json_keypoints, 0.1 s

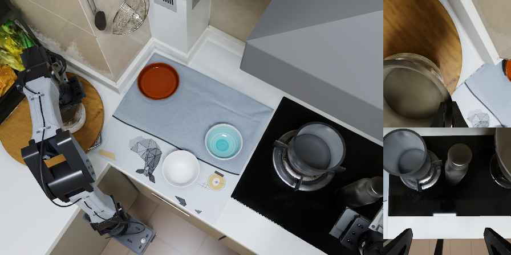R 279 -289 271, 49 0 -87, -1 -100 0, 92. L 238 518 124, 26 6 -96, 79 -58 18, 10. Camera 42 7 1055, 29 17 -94, 51 -86 0
{"right": {"points": [220.0, -288.4, 375.8, 279.3, -232.9, 271.3, 278.2, -344.6, 271.1]}, "left": {"points": [207.0, 511.2, 239.7, 250.0, 509.4, 126.7, 226.1, 527.0, 121.4]}}

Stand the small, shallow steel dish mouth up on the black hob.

{"right": {"points": [219.9, -288.5, 375.8, 279.2, -232.7, 271.3, 278.3, -344.8, 271.1]}, "left": {"points": [203.7, 514.7, 258.8, 231.5, 523.7, 142.0, 214.8, 534.6, 140.6]}}
